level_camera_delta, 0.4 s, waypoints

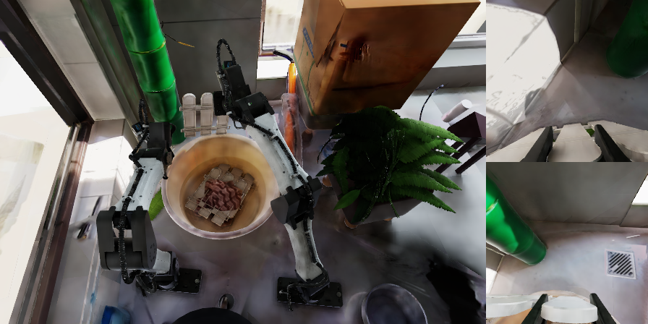R -49 633 638, -27 62 74, 96 12 24, 38. L -302 789 536, -45 72 54, 77 0 64, 39. Camera 961, 1 84 54, 100 -1 0

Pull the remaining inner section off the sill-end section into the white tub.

R527502435482529499487 L500500500500500500486
